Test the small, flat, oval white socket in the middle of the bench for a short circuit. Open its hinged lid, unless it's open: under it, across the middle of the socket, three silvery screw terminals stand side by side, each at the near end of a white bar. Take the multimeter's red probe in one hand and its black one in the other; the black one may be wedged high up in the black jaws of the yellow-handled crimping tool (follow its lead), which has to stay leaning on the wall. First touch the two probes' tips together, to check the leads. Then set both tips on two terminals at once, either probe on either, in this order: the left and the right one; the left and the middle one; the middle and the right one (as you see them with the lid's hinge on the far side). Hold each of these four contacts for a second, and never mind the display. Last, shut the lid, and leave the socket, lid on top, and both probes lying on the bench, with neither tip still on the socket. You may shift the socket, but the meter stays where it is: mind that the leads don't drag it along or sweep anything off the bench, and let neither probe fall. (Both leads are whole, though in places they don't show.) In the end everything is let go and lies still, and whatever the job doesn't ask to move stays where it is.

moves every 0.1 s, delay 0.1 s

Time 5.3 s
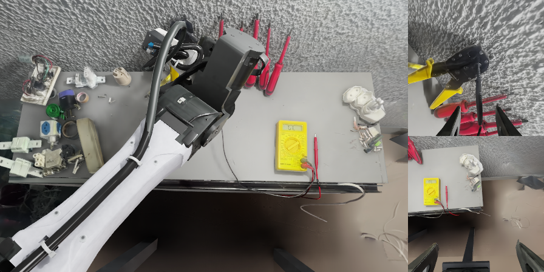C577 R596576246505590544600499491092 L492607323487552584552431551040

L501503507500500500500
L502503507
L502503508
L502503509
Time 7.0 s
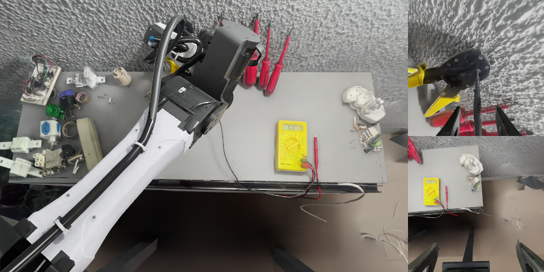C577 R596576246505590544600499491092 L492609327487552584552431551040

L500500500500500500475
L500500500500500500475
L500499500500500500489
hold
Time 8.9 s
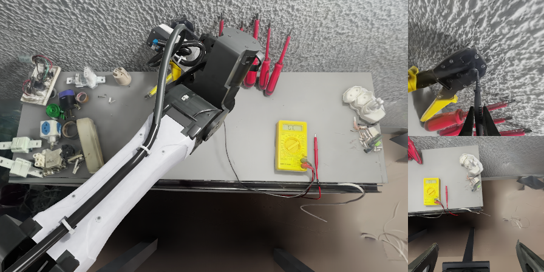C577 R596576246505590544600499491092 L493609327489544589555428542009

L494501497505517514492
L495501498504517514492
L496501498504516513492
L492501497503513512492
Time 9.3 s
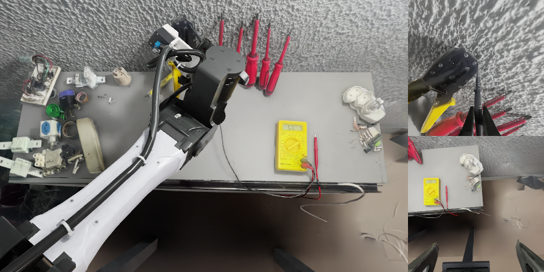C577 R596576246505590544600499491092 L494610327498536593566430529009

L494500492502510510492
L501495488502509508492
L503490488502508505492
L504489488501506503492
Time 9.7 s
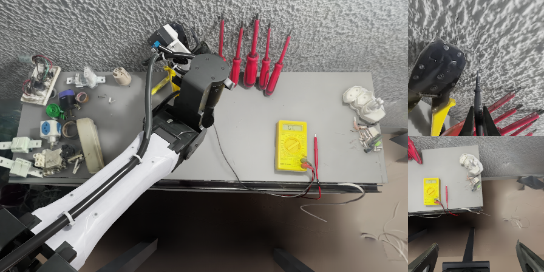C577 R596576246505590544600499491092 L493613328502534594574436521009

L505489486501504502492
L505490486
L505491487
L504490488
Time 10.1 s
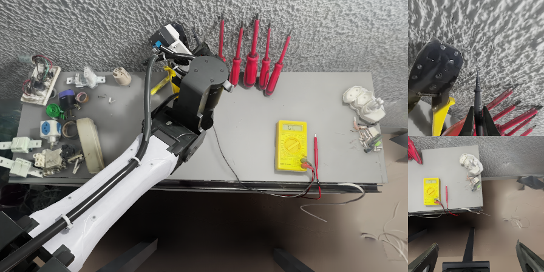C577 R596576246505590544600499491092 L493613327504533594575437519009

L502490490
L500490490
L500490490
L500490490
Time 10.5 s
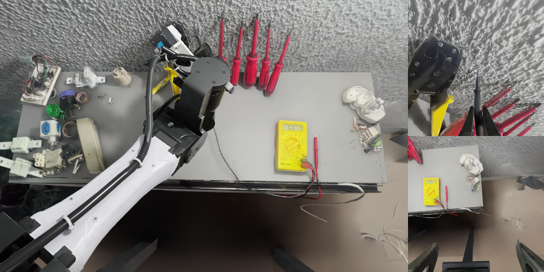C577 R596576246505590544600499491092 L494612326504533594576437519009

L501491493
L502495496
L501500498
L500503499
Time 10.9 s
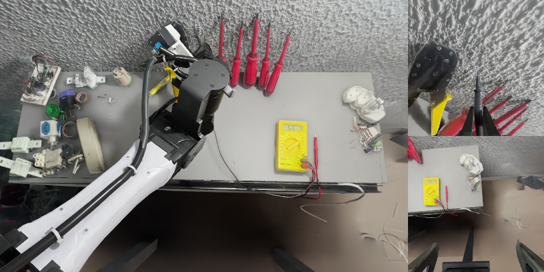C577 R596576246505590544600499491092 L494609324505532595576437517009

L500502499
hold
hold
hold
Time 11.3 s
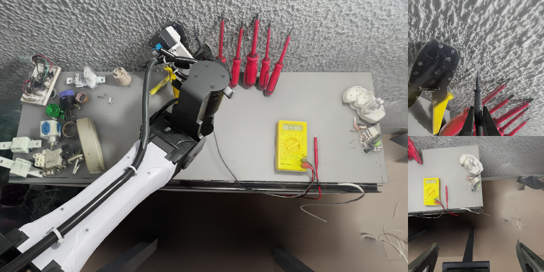C577 R596576246505590544600499491092 L494610324505533594576437518009

hold
L508501487497500502492
L515503474495500504492
L518502469495499504492
L502507470494497505492
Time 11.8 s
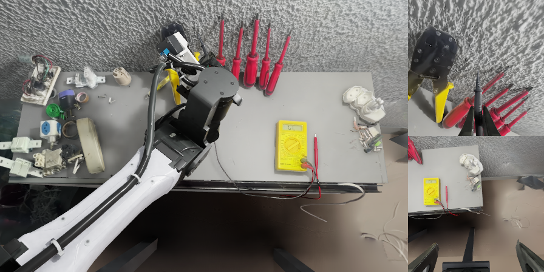C577 R596576246505590544600499491092 L498611319506537593579441518009

L483514472492495507492
L474518474491494507492
L469519476492494507492
L468519477492495508492
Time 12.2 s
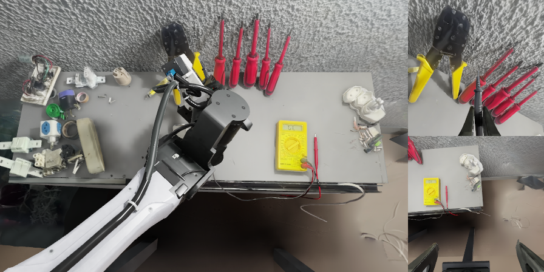C577 R596576246505590544600499491092 L496616308503546589584450523009

L468520477491495508492
L468520478491496509492
L467520477491496509492
L468521477491496509492
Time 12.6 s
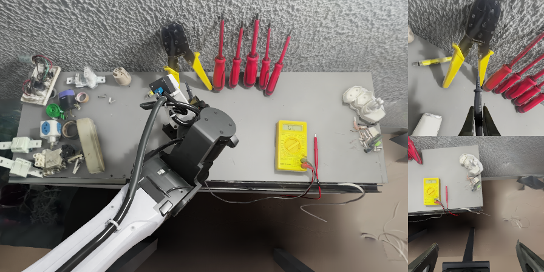C577 R596576246505590544600499491092 L486623297496557582588464530009

L468522478490496509492
L467522478490496509492
L467522480491495509492
L465524484491495509492
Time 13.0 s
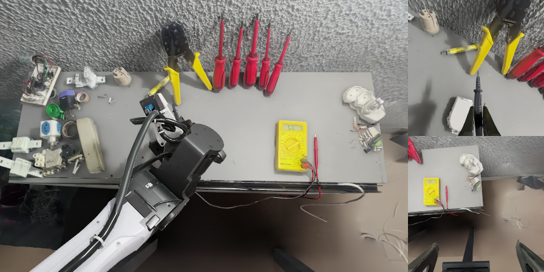C577 R596576246505590544600499491092 L478629289490565576591475533009

L463527488490496510492
L463528491490496510492
L465531497489497511492
L466534503488498511492
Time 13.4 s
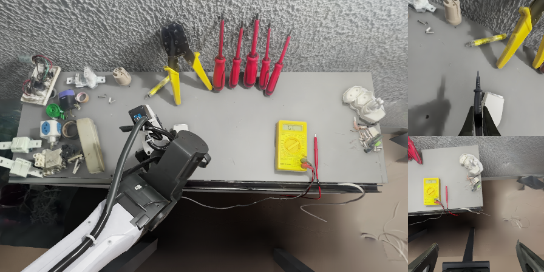C577 R596576246505590544600499491092 L468636285482570569592487538009

L471534505489499511492
L477538503489499509492
L484536503492500507492
L488533503494499505492
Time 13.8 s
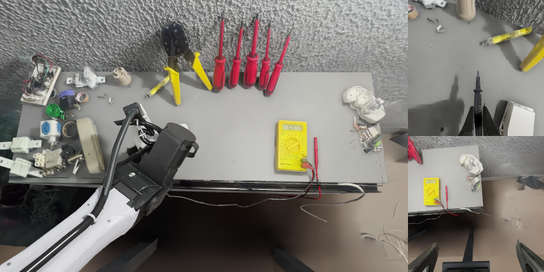C577 R596576246505590544600499491092 L461643286476574563592497539009

L489530501495499504492
L490524499496499504540
L490519498496498503540
L490517498496498503529
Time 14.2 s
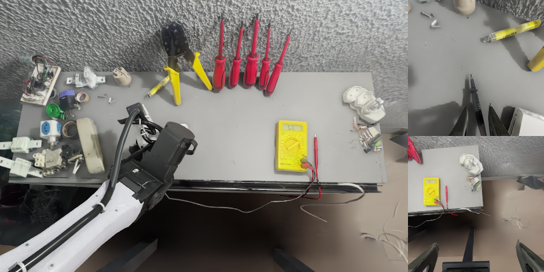C577 R596576246505590544600499491092 L460647287476574562592498538035

L491516498496498503505
L491516498496498503500
L491516498496498503500
L493512499497498502500
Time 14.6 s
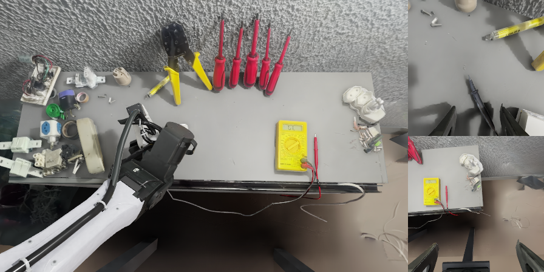C577 R596576246505590544600499491092 L460649287475575561592500539051

L496506499
L499496499
L501489498
L501482498
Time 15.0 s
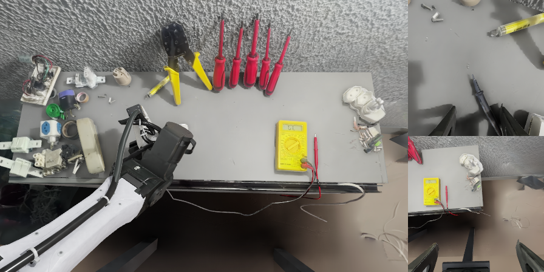C577 R596576246505590544600499491092 L458651287473576559592502540051

L503476499
L506470503503500499500
L508465506505500497500
L510467510507500496500
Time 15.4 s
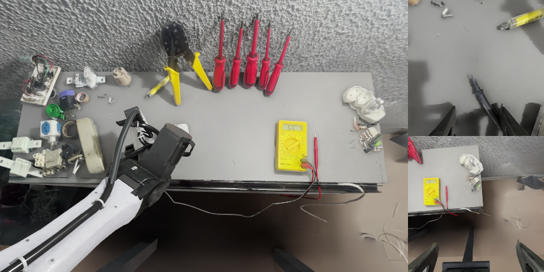C577 R596576246505590544600499491092 L456650283470578554592508540051

L510471511507500496500
L509477510506500497500
L508479508505500497500
L509479509506500497500
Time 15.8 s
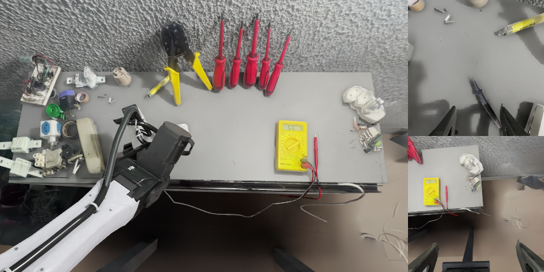C577 R596576246505590544600499491092 L456647284470578555592507540051

L509479509506500497500
L508482508505500497500
L505488504503500498500
L501495501
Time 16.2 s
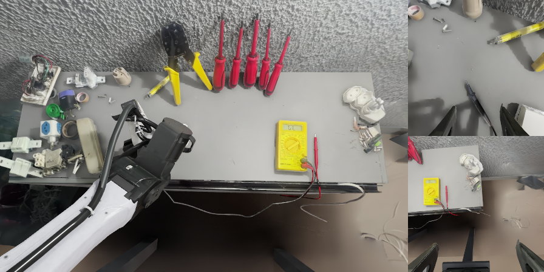C577 R596576246505590544600499491092 L458643286473576558592503540051

hold
hold
hold
R487506505502495501490 L500500500502505500524
R474512510503490503490 L500500501503510499524
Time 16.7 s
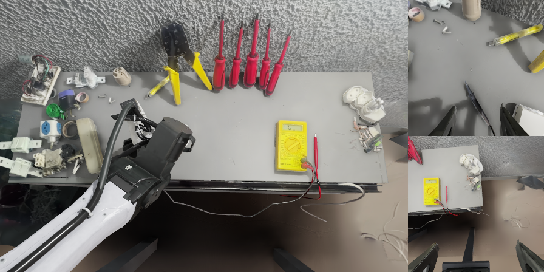C577 R596577247505590544600499491090 L459642286473576560592501540058

R464515512504487504495 L498503498502514500511
R458513511506485505500 L496511492498517502500
R457512511507485506500 L495515492497518502500
R457511510506486507500 L496515492497519502500
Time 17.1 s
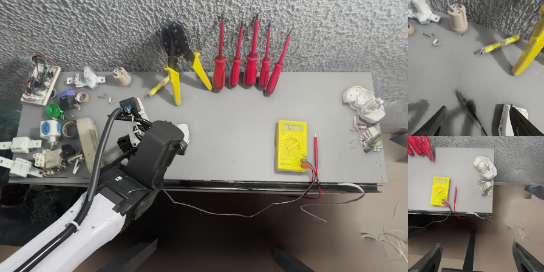C577 R587583251497588547600501505083 L460638288483571569596495529075

R457512510505486507500 L498514492497520502500
R456513510505486507500 L499514491497520502500
R457513509505486507500 L500513491498520501500
R457513509505486507500 L500513491498521501500
